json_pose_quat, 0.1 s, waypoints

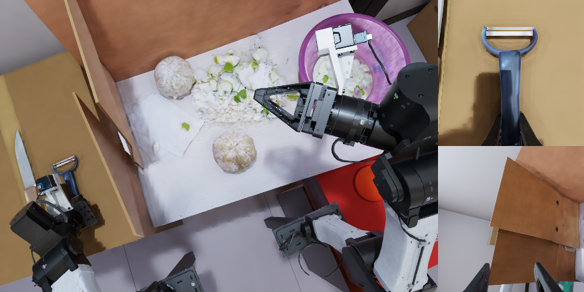R 274 -128 550, 67 73 -16, 17 -36 -92, 51. L 318 312 166, 56 0 -83, 1 -100 1, 20. Camera 151 -2 999, 18 -8 -98, -40 -92 0
{"right": {"position": [0.274, -0.128, 0.550], "rotation": [0.548, -0.750, 0.138, -0.345], "gripper": 0.051}, "left": {"position": [0.318, 0.312, 0.166], "rotation": [0.004, 0.955, 0.004, 0.296], "gripper": 0.020}}

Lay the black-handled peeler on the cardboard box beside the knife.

{"right": {"position": [0.273, -0.128, 0.550], "rotation": [0.549, -0.749, 0.136, -0.345], "gripper": 0.052}, "left": {"position": [0.317, 0.311, 0.163], "rotation": [0.009, 0.956, 0.005, 0.294], "gripper": 0.000}}
